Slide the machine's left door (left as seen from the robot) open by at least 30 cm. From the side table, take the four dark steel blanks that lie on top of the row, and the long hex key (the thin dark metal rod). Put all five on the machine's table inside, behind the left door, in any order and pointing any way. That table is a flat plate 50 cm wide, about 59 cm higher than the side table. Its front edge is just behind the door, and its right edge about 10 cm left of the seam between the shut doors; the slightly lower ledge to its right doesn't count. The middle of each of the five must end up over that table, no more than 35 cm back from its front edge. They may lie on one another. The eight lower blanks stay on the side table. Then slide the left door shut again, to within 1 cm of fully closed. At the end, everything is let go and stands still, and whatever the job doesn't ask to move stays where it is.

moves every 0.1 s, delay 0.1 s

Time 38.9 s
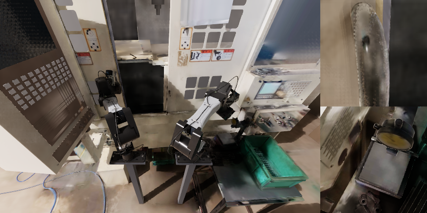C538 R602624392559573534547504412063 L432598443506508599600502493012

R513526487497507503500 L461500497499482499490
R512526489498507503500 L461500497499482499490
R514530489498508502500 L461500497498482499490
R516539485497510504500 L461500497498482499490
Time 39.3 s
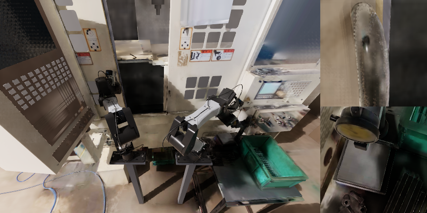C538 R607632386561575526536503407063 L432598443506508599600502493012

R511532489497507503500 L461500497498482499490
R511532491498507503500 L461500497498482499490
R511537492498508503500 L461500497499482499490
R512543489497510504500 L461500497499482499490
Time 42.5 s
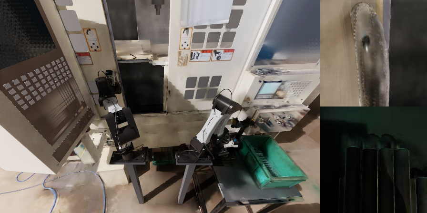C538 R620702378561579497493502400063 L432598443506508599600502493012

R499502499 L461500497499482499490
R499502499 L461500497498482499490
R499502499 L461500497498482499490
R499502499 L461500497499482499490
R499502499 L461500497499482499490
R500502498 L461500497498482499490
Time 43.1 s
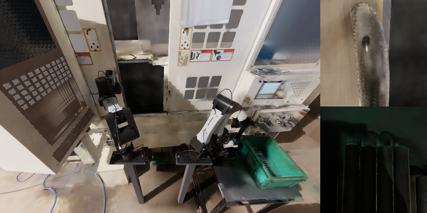C538 R620703378561579497494501400063 L432598443506508599600502493012

L461500497498482499490
L461500497498482499490
L461500497498482499490
L461500497499482499490
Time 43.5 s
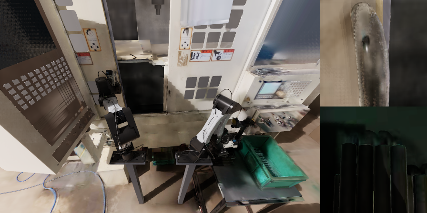C538 R620704377561579496493500400063 L432598443506508599600502493012

R500503501 L461500496499482499490
R500506503 L461500497498482499490
R500507503 L461500497498482499490
R501506505 L461500497498482499490
R503505506 L461500497498482499490
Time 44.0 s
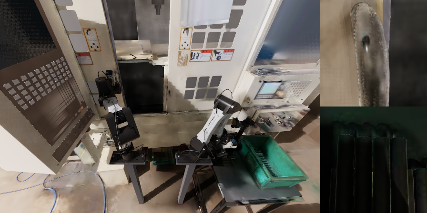C538 R619706377560580495493499400063 L432598443506508599600502493012

R504504506 L461500497498482499490
R503505504 L461499497499482499490
R503505504 L461500497499482499490
R502506503 L461500496498482499490
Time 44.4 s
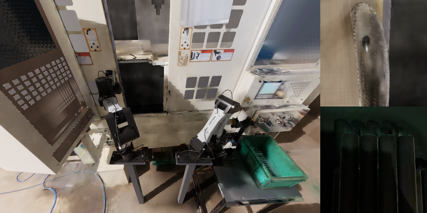C538 R619708378561579495493499400063 L432598443506508599600502493012

R502505503 L461500497498482499490
R503505502 L461500497499482499490
R503505503 L461500497499482499490
R503506503 L461500497498482499490
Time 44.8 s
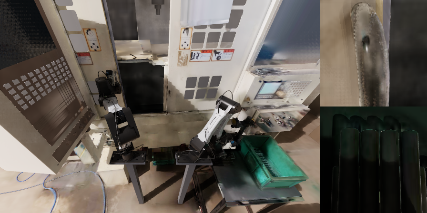C538 R620710378561579495493499400063 L432598443506508599600502493012

R502506502 L461500497498482499490
R502506502 L461500497498482499490
R500500500 L461500497499482499490
R500500500500500500500 L461499496499482499490
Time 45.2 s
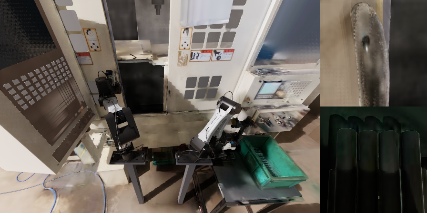C538 R620711378562578494492499400063 L432598443506508599600502493012

L461500497498482499490
L461500497498482499490
L461500497499482499490
L461500497499482499490
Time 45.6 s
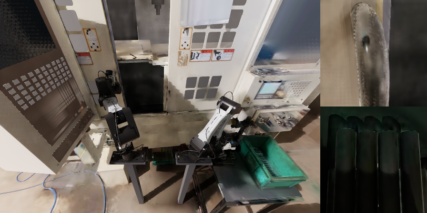C538 R620711378562578494492498400063 L432598443506508599600502493012

R500501500500500500492 L461500497498482499490
R500503499501500500492 L461500497498482499490
R499503500501500500460 L461500497498482499490
R499503500501500501460 L461500497499482499490
R496506500500499504460 L461500497499482499490
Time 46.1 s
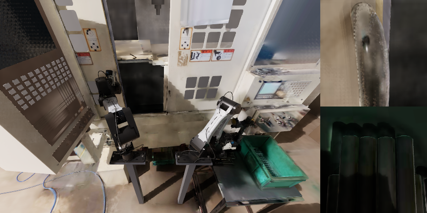C538 R621710378565576493491499400045 L432598443506508599600502493012

R496506501501499504460 L461500497498482499490
R496506501501499504460 L461500497498482499490
R496499501501498504490 L461500497498482499490
R496493502501498504490 L461500497499482499490
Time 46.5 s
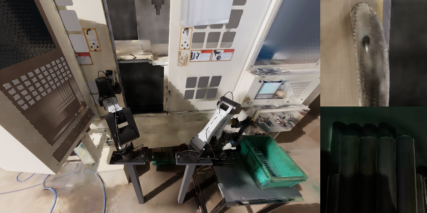C538 R621710378564576493491499400045 L432598443506508599600502493012

R497480500501498503490 L461500497499482499490
R498470497 L461500497498482499490
R507470484503499498490 L461500497498482499490
R518474473503500494490 L461500497499482499490
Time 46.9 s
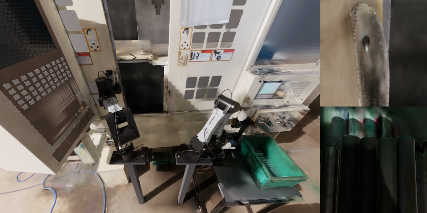C538 R617707376558581493493496400045 L432598443506508599600502493012

R518482472502499495490 L461500497499482499490
R513488470500496497490 L461500497498482499490
R515489471501495496490 L461500497498482499490
R516488479501494495490 L461500497499482499490
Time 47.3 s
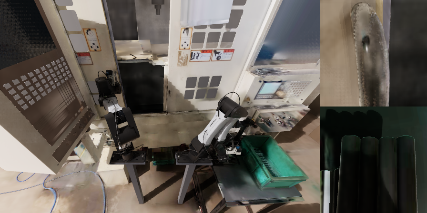C538 R620704364558581492488499401045 L432598443506508599600502493012

R515490477500493496490 L461500497499482499490
R514492473500493497490 L461500496498482499490
R514491479500494496490 L461500496498482499490
R514494481500493496490 L461500497499482499490
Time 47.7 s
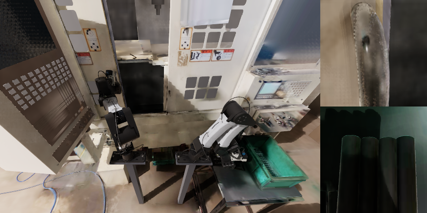C538 R622704353558581491486499401045 L432598443506508599600502493012

R516496480501492495490 L461500497499482499490
R516504483501493495490 L461500496498482499490
R515510489500493496490 L461500497498482499490
R514513499501493496490 L461500497499482499490
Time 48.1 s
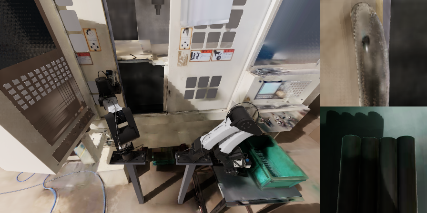C538 R623706345558581491486499401045 L432598443506508599600502493012

R513513503501494496490 L461499497499482499490
R512511503501495496490 L461500496498482499490
R511510502501496496490 L461500496498482499490
R510506502501496496490 L461500497499482499490
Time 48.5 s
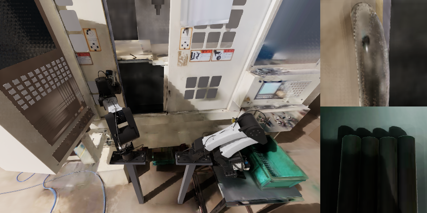C538 R625711345559580493490499401045 L432598443506508599600502493012

R506507502502497498490 L461500497499482499490
R503505503502497500490 L461500497498482499490
R501504503502497501490 L461500497498482499490
R500504503502497501516 L461500497499482499490
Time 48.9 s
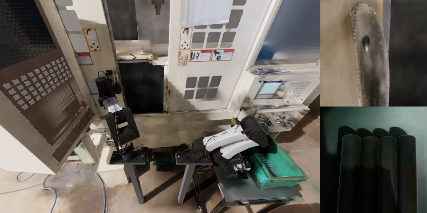C538 R627712345562578493490499400045 L432598443506508599600502493012

R500503503502497501516 L461500497499482499490
R499503503502497501514 L461500497498482499490
R500503503 L461500496498482499490
R500502502 L461500497499482499490
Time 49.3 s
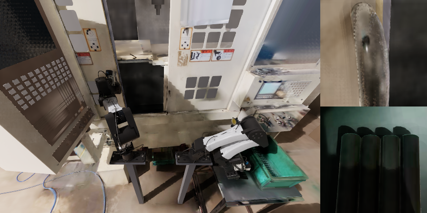C538 R627713345562578493490499400060 L432598443506508599600502493012

R500502502 L461499497499482499490
R500497502 L461500497498482499490
R500491503 L461500497498482499490
R501484505 L461500497499482499490
R502477506501498498500 L461500497499482499490
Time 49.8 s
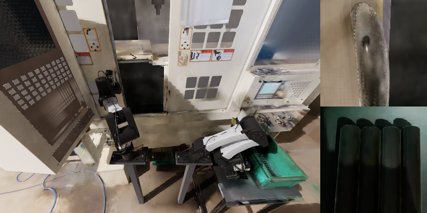C538 R626713345560580493491499400060 L432598443506508599600502493012

R501479509501498497493 L461500497498482499490
R501485510501498497493 L461500497498482499490
R498491511 L461500497499482499490
R498492509 L461500497499482499490
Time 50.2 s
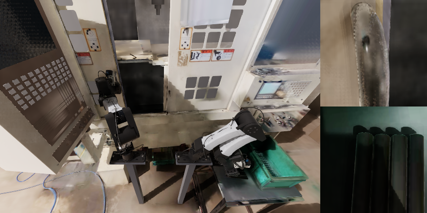C538 R625708347560579495492499400053 L432598443506508599600502493012

R500491506 L461500497498482499490
R500491506 L461500497498482499490
R499491506 L461500497499482499490
R499493505 L461500497499482499490
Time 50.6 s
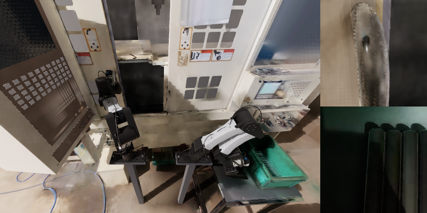C538 R624707349561579495493499400053 L432598443506508599600502493012

R501494503 L461500497498482499490
R502495502 L461500496498482499490
R502495502 L461500497499482499490
R502495502 L461499497499482499490
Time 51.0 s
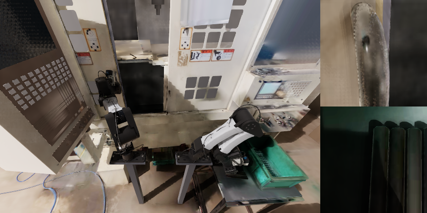C538 R624707350561579495492499400053 L432598443506508599600502493012

R502495502 L461500497498482499490
R502495502 L461500497498482499490
R501495501 L461500497499482499490
R500497501 L461500497499482499490
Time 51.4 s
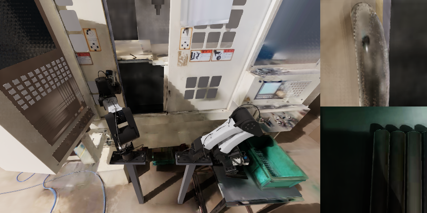C538 R624706350561579495492500400053 L432598443506508599600502493012

L461500497498482499490
L461500497498482499490
L461500497499482499490
R499501501506507499500 L461500497499482499490
R498502501511513499500 L461500497498482499490
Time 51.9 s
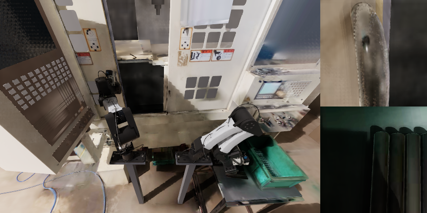C538 R624706350562579495492500400053 L432598443506508599600502493012

R497503501515519498494 L461500497498482499490
R496505500516522499494 L461500497499482499490
R493508499517523500500 L461500497499482499490
R492510498517524501500 L461500497498482499490
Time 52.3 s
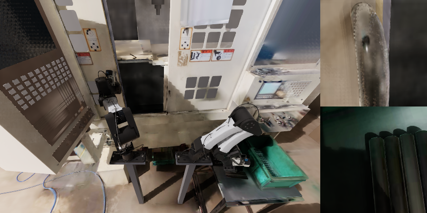C538 R625705350564577495476514404048 L432598443506508599600502493012

R491510498516523501500 L461500497498482499490
R492509498515521500500 L461500497499482499490
R493509497513519501500 L461500497499482499490
R493510497511517502500 L461500497498482499490
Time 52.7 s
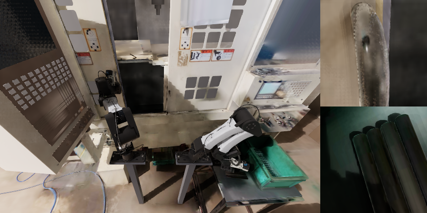C538 R624706350564577494457529415048 L432598443506508599600502493012

R498513497508512501500 L461500497498482499490
R501517497504507501500 L461500497499482499490
R506519497502504501500 L461499497499482499490
R509517496 L461500497498482499490
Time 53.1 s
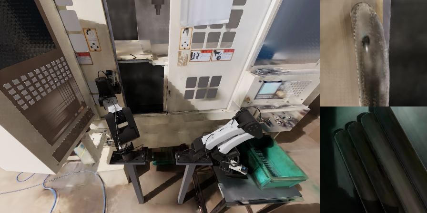C538 R624708350563577493448536423048 L432598443506508599600502493012

R508519497 L461500497498482499490
R505520499501500501500 L461499497499482499490
R503517499 L461500497499482499490
R499514499489487504500 L461500497498482499490
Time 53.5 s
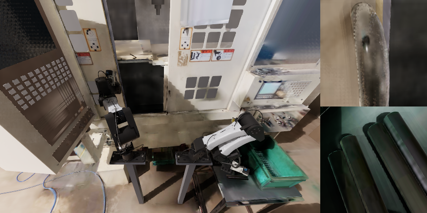C538 R628711350565575492448537423048 L432598443506508599600502493012

R497514500478475507500 L461500497498482499490
R495514500469464509493 L461500496499482499490
R494513499464459509493 L461500497499482499490
R494513499472468507491 L461500497498482499490
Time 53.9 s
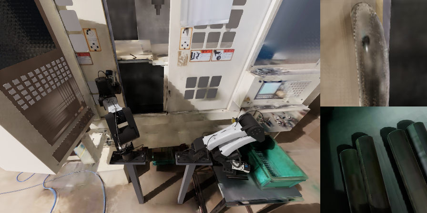C538 R628712350565575492461524411044 L432598443506508599600502493012

R495513500483479505494 L461500497498482499490
R496512500491489503490 L461500497499482499490
R495512500495494503493 L461500497499482499490
R495511500498496503469 L461500496498482499490
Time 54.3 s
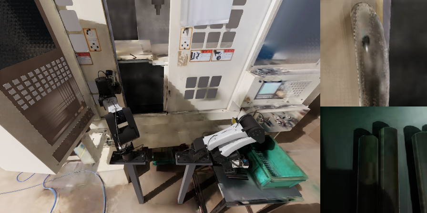C538 R628713350565576491484502401030 L432598443506508599600502493012

R494511500499498503472 L461500497498482499490
R494511500499498503479 L461500497499482499490
R494511500500498504479 L461500497499482499490
R494511500500498504479 L461500496498482499490
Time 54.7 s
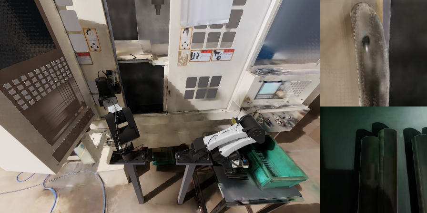C538 R628713349565575491485501401022 L432598443506508599600502493012

R496507500500498504490 L461500497498482499490
R497504500500498504490 L461500497499482499490
R498503500499498503490 L461500497499482499490
R498504500499498502490 L461500497498482499490
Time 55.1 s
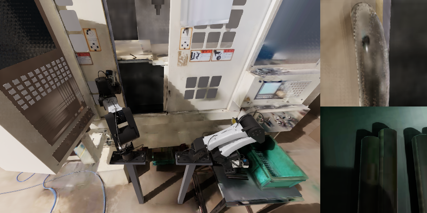C538 R628713349564576491485501401022 L432598443506508599600502493012

R497505500 L461500497498482499490
R497505500 L461500497498482499490
R497505500 L461500497499482499490
R497505500 L461499497499482499490
R497505500 L461500497498482499490
R497505500 L461500497498482499490
R498505500 L461500497499482499490
R498505500 L461500497499482499490
R497505501 L461500497498482499490
R497505501 L461500497498482499490
R497505500 L461500497498482499490
R497505500 L461500497499482499490
R497505500 L461500497499482499490
R497505501 L461500497498482499490
R497505501 L461500497498482499490
R497505501 L461500497499482499490
R497505500 L461500497499482499490
R497505500 L461500497498482499490
R497505500 L461500497498482499490
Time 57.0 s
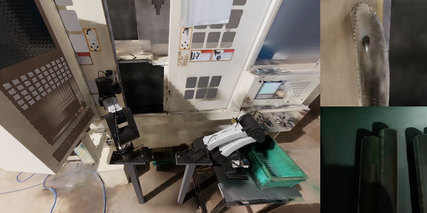C538 R628713349564576491486500401022 L432598443506508599600502493012

R497505500 L461500497499482499490
R497505500 L461500497499482499490
R497505501 L461500497498482499490
R497505501 L461500497498482499490
R497497500 L461500497499482499490
R497489500 L461500497499482499490
R499477500 L461500497498482499490
R501467500 L461500497498482499490
R508459499501498496490 L461499497499482499490
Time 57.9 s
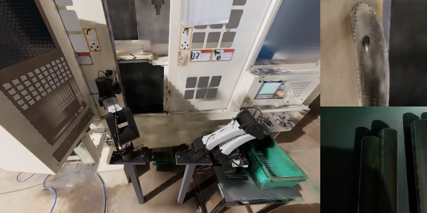C538 R624711349559581491486499401022 L432598443506508599600502493012

R512456499501497495490 L461500497499482499490
R511458499501496495490 L461500497498482499490
R508460499500496495490 L461500497498482499490
R507462500500495496490 L461500497499482499490
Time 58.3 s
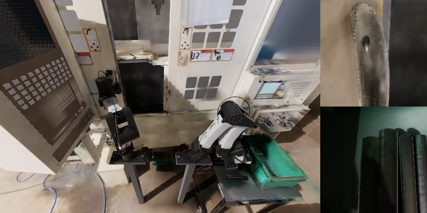C538 R624699349557581492488499401022 L432598443506508599600502493012

R506462501500495496490 L461500497499482499490
R508459503501494495490 L461500497498482499490
R512455506501494493490 L461500496498482499490
R514450510501493492490 L461500497499482499490
